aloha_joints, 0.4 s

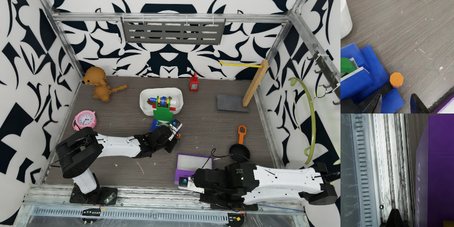R joints 88 41 38 -62 2 2, 11 -133 132, 4 41 -91, 100 -8 1, 0. L joints -56 98 47 9 -11 -10, 268 -42 84, 57 -50 -65, -66 -75 -1, 36. Camera -169 -36 925, 56 2 -82, 4 -100 0
[-0.985, 1.706, 0.825, 0.153, -0.199, -0.168, 0.39, 1.540, 0.720, 0.671, -1.090, 0.031, 0.042, 0.00]

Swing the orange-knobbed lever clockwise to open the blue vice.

[-0.988, 1.707, 0.824, 0.151, -0.195, -0.162, 0.40, 1.534, 0.718, 0.682, -1.098, 0.022, 0.045, 0.00]
